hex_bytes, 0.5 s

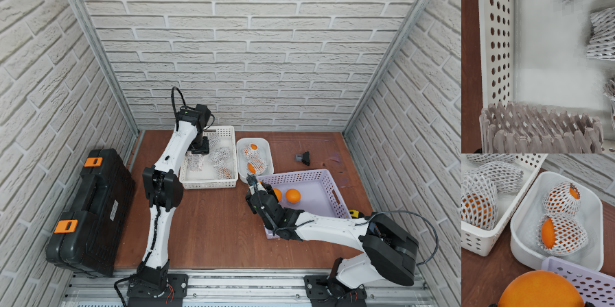R 104 753 436, -16 43 89, 89 -33 32, 54. L -151 735 596, -15 97 19, 99 13 10, 68. Camera 897, 0 78 63, 100 0 0

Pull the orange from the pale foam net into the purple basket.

60EA7F6C384A59D9207E781C79F85A8B184C8F8627
